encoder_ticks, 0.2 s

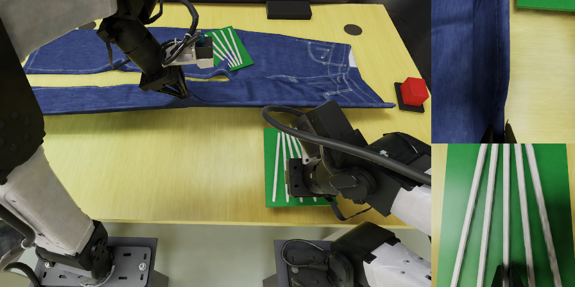R joints 30 47 28 -50 9 27, 163 -163 64, 37 4 -93, 5 -100 -3, 6. L joints -12 102 83 -66 28 75, 325 81 141, 0 -47 -88, -100 -3 1, 10. Camera -55 3 558, 52 1 -86, 2 -100 0
2395,2588,2362,1476,2149,2351,6,1914,3204,2998,1296,2368,2902,10

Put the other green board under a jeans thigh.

2534,2667,2384,1493,2246,2535,0,1914,3204,2998,1296,2368,2902,0
